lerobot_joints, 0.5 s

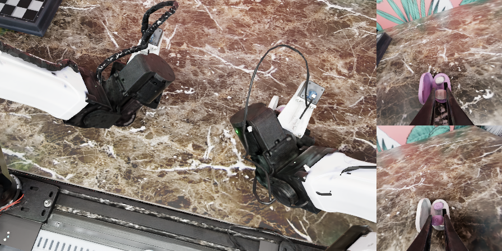R joints 51 76 20 3 43 55, 253 -174 45, 80 -10 -59, -24 -96 -17, 19. L joints -49 94 34 10 -42 -25, 301 111 46, 81 4 -58, -8 -98 -19, 19. Camera -94 -70 700, 40 10 -91, 23 -97 0
{"right_j1.pos": 50.6, "right_j2.pos": 76.3, "right_j3.pos": 19.9, "right_j4.pos": 2.8, "right_j5.pos": 43.2, "right_j6.pos": 54.8, "right_grip.pos": 21, "left_j1.pos": -49.4, "left_j2.pos": 94.3, "left_j3.pos": 33.9, "left_j4.pos": 10.4, "left_j5.pos": -41.6, "left_j6.pos": -24.7, "left_grip.pos": 20}

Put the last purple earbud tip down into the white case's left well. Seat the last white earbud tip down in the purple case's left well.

{"right_j1.pos": 50.5, "right_j2.pos": 78.0, "right_j3.pos": 18.7, "right_j4.pos": 6.0, "right_j5.pos": 43.1, "right_j6.pos": 54.7, "right_grip.pos": 16, "left_j1.pos": -49.3, "left_j2.pos": 95.9, "left_j3.pos": 33.2, "left_j4.pos": 12.5, "left_j5.pos": -41.5, "left_j6.pos": -24.7, "left_grip.pos": 17}
